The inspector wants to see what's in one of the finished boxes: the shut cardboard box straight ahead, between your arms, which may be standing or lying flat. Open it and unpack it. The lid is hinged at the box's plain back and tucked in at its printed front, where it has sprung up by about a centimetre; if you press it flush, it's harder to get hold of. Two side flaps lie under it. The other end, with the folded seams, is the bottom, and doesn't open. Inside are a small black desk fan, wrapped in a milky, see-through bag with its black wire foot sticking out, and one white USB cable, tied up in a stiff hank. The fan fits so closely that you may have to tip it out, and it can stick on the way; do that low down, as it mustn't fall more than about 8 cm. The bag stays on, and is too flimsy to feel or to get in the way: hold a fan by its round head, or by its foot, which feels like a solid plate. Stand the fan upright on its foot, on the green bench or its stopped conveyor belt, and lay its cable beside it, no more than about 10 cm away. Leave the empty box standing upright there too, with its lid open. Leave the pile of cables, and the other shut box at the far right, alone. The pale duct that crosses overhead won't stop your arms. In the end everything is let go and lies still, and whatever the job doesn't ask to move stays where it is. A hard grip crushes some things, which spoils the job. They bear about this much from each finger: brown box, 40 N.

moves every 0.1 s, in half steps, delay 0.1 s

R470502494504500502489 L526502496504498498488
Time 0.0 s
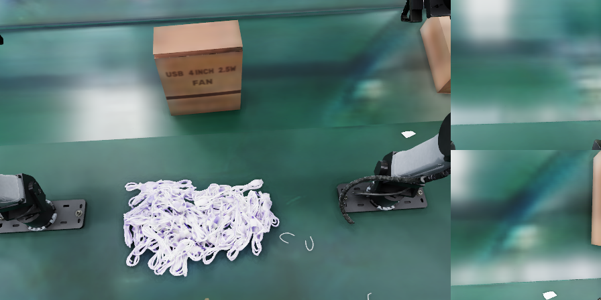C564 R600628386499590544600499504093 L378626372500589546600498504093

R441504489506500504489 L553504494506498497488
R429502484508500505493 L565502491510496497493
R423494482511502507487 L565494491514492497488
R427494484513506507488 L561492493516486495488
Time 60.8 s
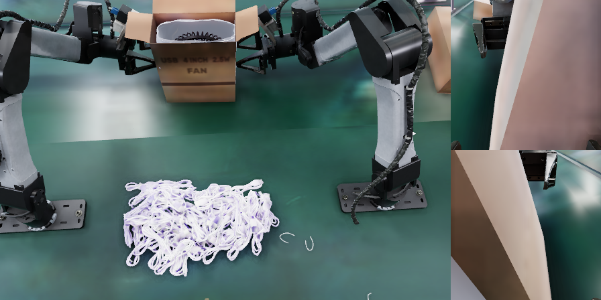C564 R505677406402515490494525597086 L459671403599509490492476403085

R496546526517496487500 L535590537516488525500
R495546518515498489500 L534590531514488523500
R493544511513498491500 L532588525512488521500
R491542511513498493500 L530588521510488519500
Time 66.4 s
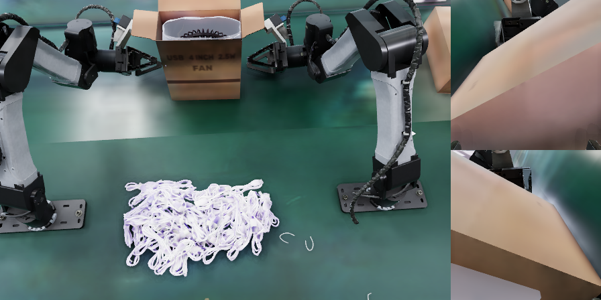C564 R513683403401508492504588547086 L456676400600506500506414449085

R514438475453504508500 L491478487447494492500
R514440477453504508500 L493478489447494492500
R514442477453506506500 L493480489446492494500
R516442479453506506500 L495482490446492494500
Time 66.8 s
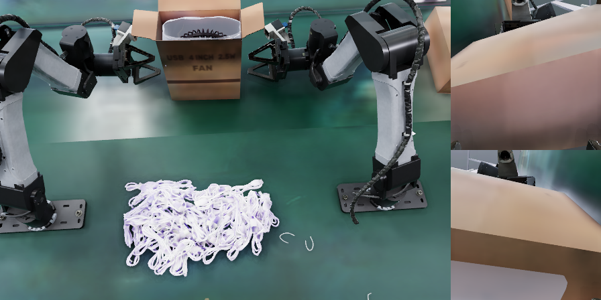C564 R514680400400505494503598521086 L455675397600503501503403474085

R508444481461506507500 L503484492454492494500
R499448486473504506500 L508486499464494495500
R497456488482502504500 L510488501472494496500
R497460492492502505500 L510492505482494499500
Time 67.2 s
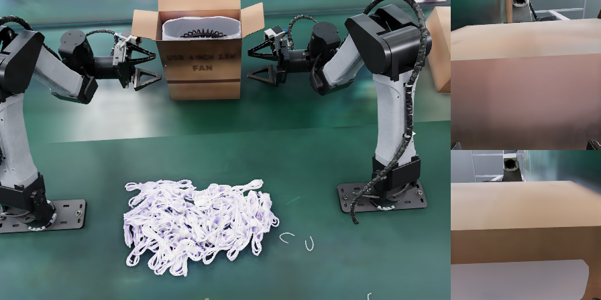C564 R512677397400503496503600498086 L457673394600501502501400497085

R499462494 L509496507488494499500
R498466496 L509498509494496500500
R498468496506500504500 L509498509
R502470496508500505500 L503498510
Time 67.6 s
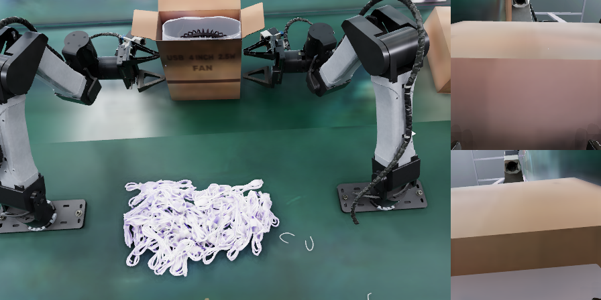C564 R509676397400502497502600494086 L460673393600501502501400502085

R508470499508500505500 L499498514
R510470501508500505500 L497498514
R512470501508498505500 L495498514
R512470499508498505500 L495498514
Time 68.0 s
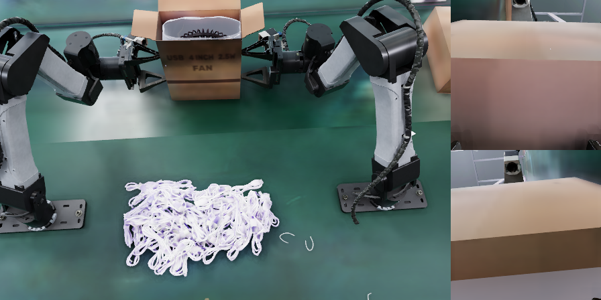C564 R509676397400502497502600494086 L460673393600501503501400502085

R512470499508498505500 L495498514
R512470499508498503500 L495498512
R508476497508498503500 L497500508
R508486497 L498504504
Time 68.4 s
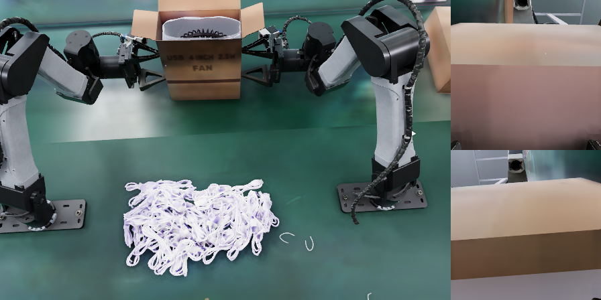C564 R509672396400500497500600497086 L461672394600501503501400501085

R506502497 L498504504
R504510496 L498504504
R502508498 L498504502
R500506500 L498506502
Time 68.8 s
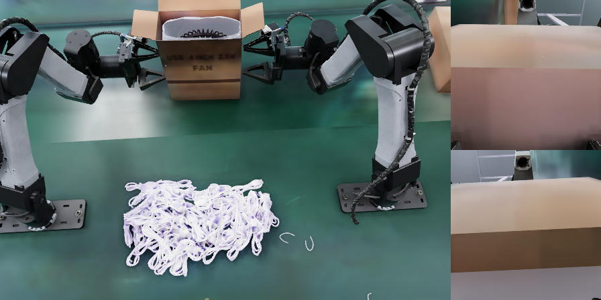C564 R510671396400500496500600498086 L461672394600501503500400501085

R500506500 L498506502
R500504500 L498506502
R500504500 L498506500
R500504500 L498506500
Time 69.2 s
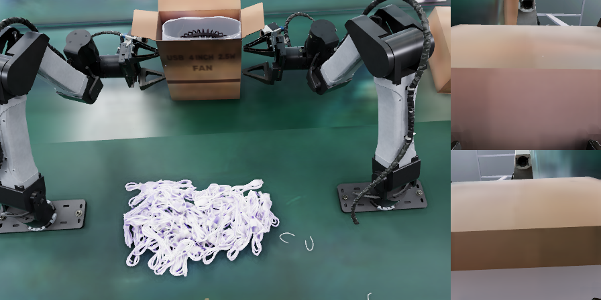C564 R510672396400500496500600498086 L461672395600501503500400501085

R500504500 L498506500
R500504500 L498506500
R500504502 L500506500
L500506500
L500506498
L500504498
hold
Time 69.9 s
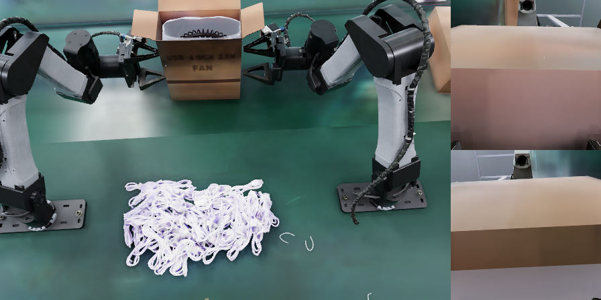C564 R510672396400500496501600498086 L460672395600501504501400502085

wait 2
R498502506 L502502502
R495500510 L503502506
R489500509 L509502507
R483500507 L515498507
R482502504 L518494505
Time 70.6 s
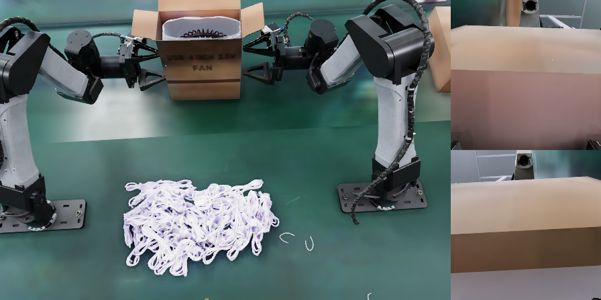C564 R510672396400501496501600498086 L460673395600501504501400503085

R480504504 L522494502
R476504504 L526494500
R474506504 L526496498
R478506502 L524496498
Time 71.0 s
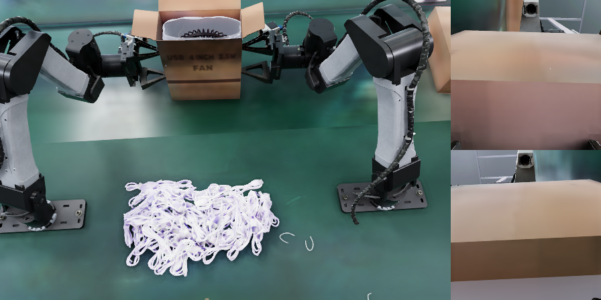C564 R509671397400500497500600498086 L461673397600501505501400503085

R478506502 L524496498
R478506500 L524496496
R478506500 L524496496
R478506500 L524496496
R478506498 L522496496
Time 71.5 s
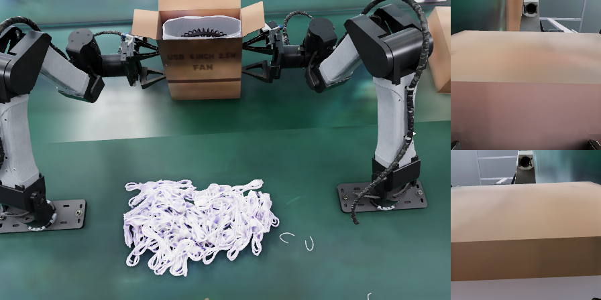C564 R509671398400500497500600498086 L461673397600501505501400502085

R478506496 L523496494
R478506496 L523498494
R478506494 L523498494
R478506496 L523498494
R478506496 L523498492
R478506494 L523498492
R478506494 L523498492
R477502484508494501500 L526494482512506501500
R478498472520490500500 L527490470524510500500
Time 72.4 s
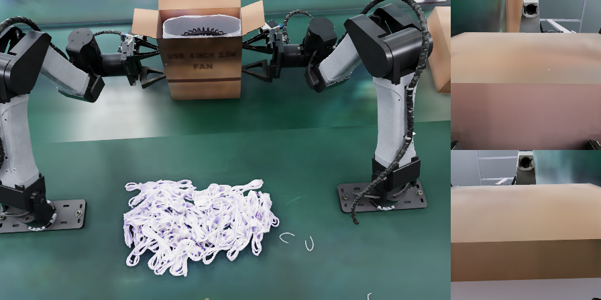C564 R509671398400500497500600499086 L461673397600501506501400502085

R479494460532490501500 L526486458536510501500
R480490448540490501500 L527480446544510502500
R481490436544490502500 L526478434548512502500
R482488428546490502500 L526478426552514502500
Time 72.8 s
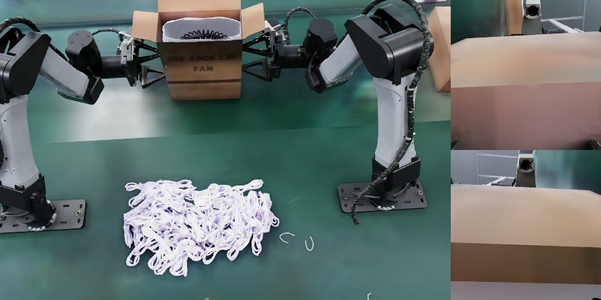C564 R509671397400501498500599512086 L461673396600501507502401490085

R482492428548488502500 L526480426554516500500
R484494428548488502500 L526482428556514501500
R484498430548488500500 L526486428556516503500
R486502431548490500500 L524490428556516503500
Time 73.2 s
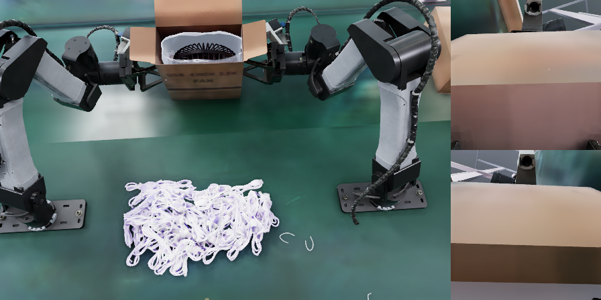C564 R509670389400501495499593538086 L461671388600502505503406465085

R485504433546490500500 L524492428554516504500
R487506437546492500500 L524494430554514504500
R487510439544492498500 L524498432552514504500
R487512443544492498500 L521500436552514504500
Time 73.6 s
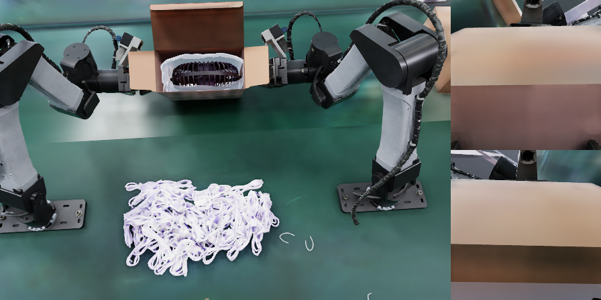C564 R509670381400502492497581558086 L462672380600503502504417444085

R486512447545492496500 L521502442552512506500
R486514449543492495500 L519504443551512508500
R486516451543492493500 L519504445551512508500
R486516453543494493500 L518506449553510508500
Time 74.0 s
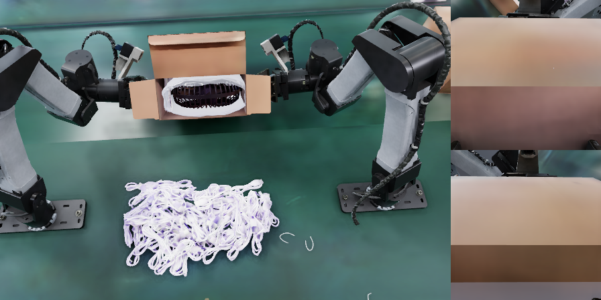C564 R510673375401505489496568573086 L462674374600507498504429430085

R487510465531496494500 L517500461542508505500
R487510467529496494500 L517500463540508505500
R486508473529498494500 L517500467536508505500
R486508473529498494500 L517500467536508505500
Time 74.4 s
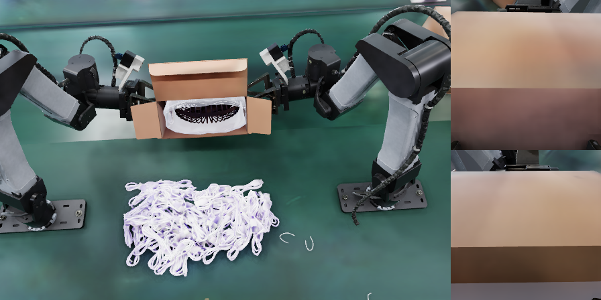C564 R510675371401510488495556583086 L462676370599511497504442419085

R486504479520498496500 L516496473528508504500
R486502481518498497500 L516494473526506504500
R486502481520498498500 L516494473528506504500
R486502477522498498500 L516496471530506504500
